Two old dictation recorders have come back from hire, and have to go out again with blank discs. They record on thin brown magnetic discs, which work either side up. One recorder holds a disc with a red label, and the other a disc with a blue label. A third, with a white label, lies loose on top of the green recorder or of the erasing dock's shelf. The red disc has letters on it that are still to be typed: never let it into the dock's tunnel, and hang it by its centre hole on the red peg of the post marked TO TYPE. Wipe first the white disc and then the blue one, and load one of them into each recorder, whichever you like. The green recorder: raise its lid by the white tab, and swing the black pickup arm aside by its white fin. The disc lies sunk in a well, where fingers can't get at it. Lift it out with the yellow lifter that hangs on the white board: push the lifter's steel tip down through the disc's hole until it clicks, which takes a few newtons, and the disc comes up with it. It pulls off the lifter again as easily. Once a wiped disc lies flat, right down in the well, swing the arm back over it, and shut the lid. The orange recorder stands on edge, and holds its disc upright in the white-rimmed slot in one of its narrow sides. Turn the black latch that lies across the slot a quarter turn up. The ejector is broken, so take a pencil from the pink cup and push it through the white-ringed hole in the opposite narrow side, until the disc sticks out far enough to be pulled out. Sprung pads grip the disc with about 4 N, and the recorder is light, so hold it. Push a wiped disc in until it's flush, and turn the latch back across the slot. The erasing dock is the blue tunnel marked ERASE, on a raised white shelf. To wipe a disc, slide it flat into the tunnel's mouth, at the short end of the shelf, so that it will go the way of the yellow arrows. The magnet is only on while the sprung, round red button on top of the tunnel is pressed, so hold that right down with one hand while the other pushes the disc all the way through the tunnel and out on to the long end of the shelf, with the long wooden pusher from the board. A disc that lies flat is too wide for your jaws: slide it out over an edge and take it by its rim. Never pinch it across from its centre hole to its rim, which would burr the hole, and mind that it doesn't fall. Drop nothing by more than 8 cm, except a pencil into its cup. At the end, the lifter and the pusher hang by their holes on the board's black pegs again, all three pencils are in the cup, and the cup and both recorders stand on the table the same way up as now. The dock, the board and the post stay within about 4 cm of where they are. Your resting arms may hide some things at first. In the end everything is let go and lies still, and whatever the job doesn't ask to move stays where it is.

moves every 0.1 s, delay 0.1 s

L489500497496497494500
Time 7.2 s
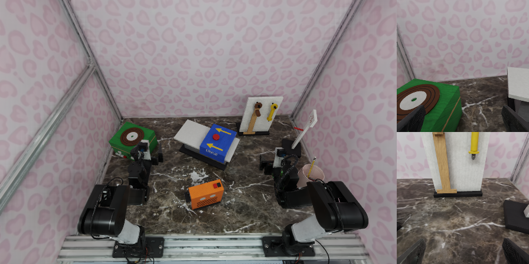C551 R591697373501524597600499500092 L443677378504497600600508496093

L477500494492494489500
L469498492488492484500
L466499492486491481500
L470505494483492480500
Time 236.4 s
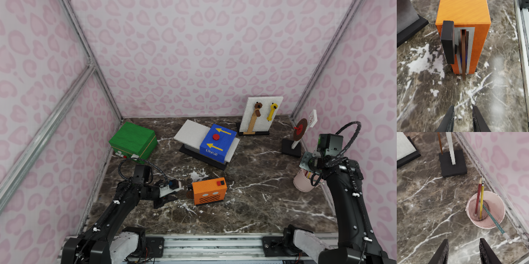C551 R614668344527582550589498454038 L477700322574565514518501402022

R460499496495472500500
R460500496495472500507
R460499496496472500505
R460497495496472500507
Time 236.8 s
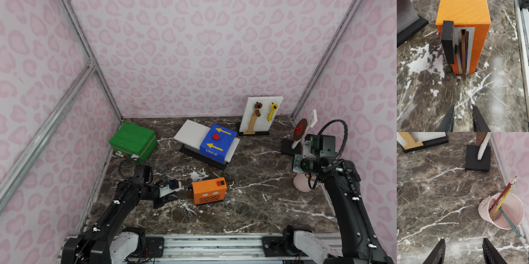C551 R601668344512584553598496483047 L477700322574565514518501402022

R461497495496472500505
R461497494497472501507
R462497494497472501500
R461498493497471501506
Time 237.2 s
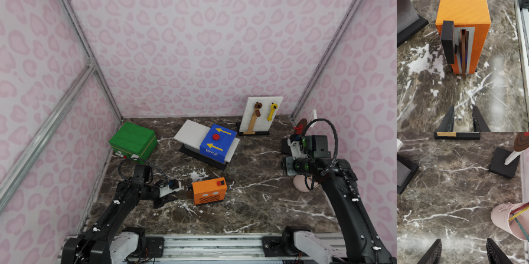C551 R590668343498585552599496510055 L477700322574565514518501402022

R461497493497471501500
R460498493497471501507
R461499493496471501505
R461499492496471501507
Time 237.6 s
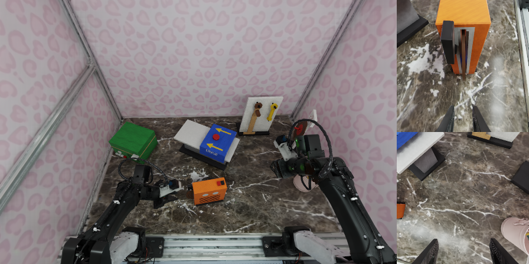C551 R579667342484586549593496537063 L477700322574565514518501402022

R461499491496472501500
R461499490497472501506
R461499489497471501500
R461499489497471502506
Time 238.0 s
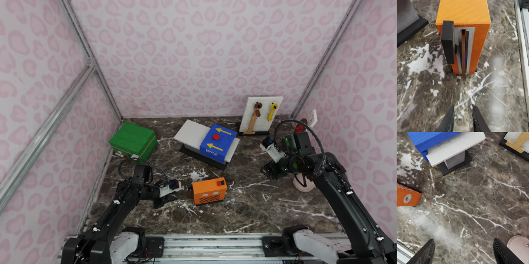C551 R568668341472587541579496561071 L477700322574565514518501402022

R461499489497471502505
R461500488497471502500
R461500487497471502500
R461501486497471502500
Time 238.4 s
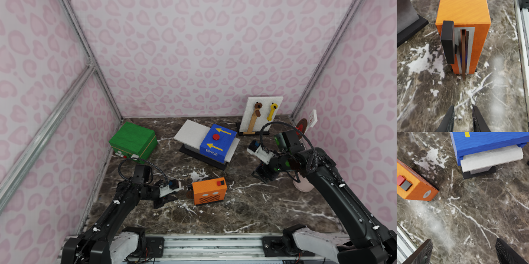C551 R557668339462587531559497581076 L477700322574565514518501402022

R461502486497471502500
R461504486497471502500
R461505486497471502500
R461507486497472502500
